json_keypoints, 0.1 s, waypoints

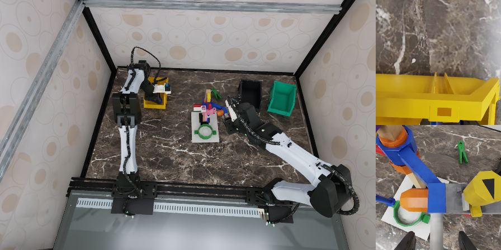R 299 -106 186, 64 32 -69, 43 -90 -2, 44. L 488 249 41, -1 -38 -93, -100 -4 2, 32. Camera -156 48 978, 46 3 -89, 5 -100 0
{"right": {"points": [221.9, -144.1, 269.4, 285.5, -76.7, 186.8, 313.1, -134.4, 185.7]}, "left": {"points": [488.7, 294.7, 152.4, 462.1, 248.0, 42.0, 513.8, 250.2, 40.8]}}

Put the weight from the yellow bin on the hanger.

{"right": {"points": [220.6, -142.9, 269.0, 285.0, -76.2, 186.4, 312.2, -134.5, 185.6]}, "left": {"points": [477.3, 303.6, 182.8, 469.3, 257.7, 71.8, 489.3, 258.6, 71.7]}}
